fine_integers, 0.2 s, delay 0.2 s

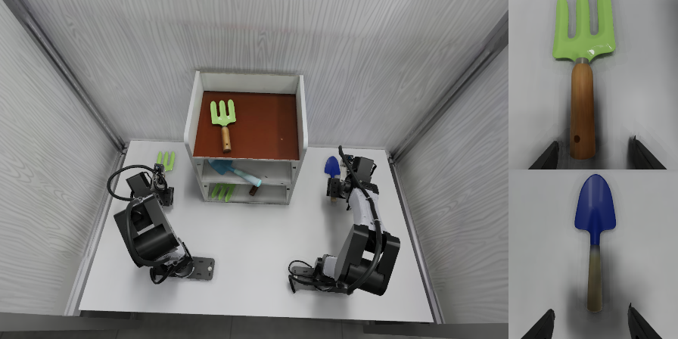R 310 -285 85, 48 0 -87, -1 -100 -1, 64. L 265 372 18, 61 12 -78, 5 -99 -12, 63. Camera -155 0 976, 50 3 -87, 9 -100 2
30956,-28479,8545,-30381,165,-7846,6397,26532,37214,1794,-28529,-78,-9777,6317

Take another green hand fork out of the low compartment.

30949,-28474,8538,-30378,176,-7851,6404,24520,35985,7885,-28264,-173,-9931,6368
